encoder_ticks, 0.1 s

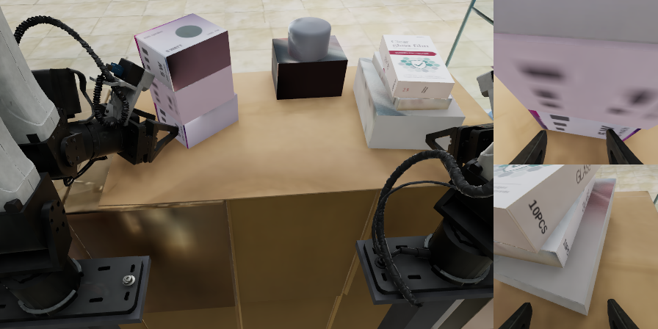R joints -67 81 13 -7 -64 -67, 203 -330 38, 87 25 -42, 22 -97 -12, 71. L joints 3 99 5 63 41 22, 284 145 34, 68 -62 -39, -67 -74 -1, 56. Camera -206 10 409, 71 -2 -70, -6 -100 -3
1290,2972,2192,1968,1320,1290,71,2083,3180,2110,2765,2509,2296,56

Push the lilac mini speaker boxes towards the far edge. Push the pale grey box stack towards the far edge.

1311,2985,2166,2106,1315,1374,71,2038,3190,2110,2825,2462,2255,56
